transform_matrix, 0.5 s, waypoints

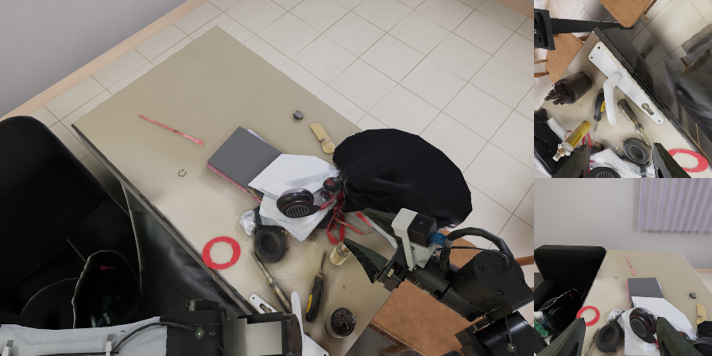R 217 -101 305, 55 82 -13, 83 -56 0, 62. L 49 33 163, 9 -34 -94, -13 93 -35, 54. Camera 25 44 847, 44 2 -90, 8 -100 2
right matrix: 0.072 0.829 0.555 0.217 0.106 -0.559 0.822 -0.101 0.992 0.000 -0.129 0.305; gripper: 0.062
left matrix: -0.988 -0.127 0.092 0.049 -0.152 0.928 -0.341 0.033 -0.042 -0.351 -0.936 0.163; gripper: 0.054

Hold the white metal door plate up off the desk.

right matrix: 0.071 0.832 0.550 0.217 0.098 -0.554 0.826 -0.101 0.993 -0.005 -0.121 0.305
left matrix: -0.987 -0.126 0.095 0.044 -0.154 0.901 -0.406 0.057 -0.034 -0.416 -0.909 0.179
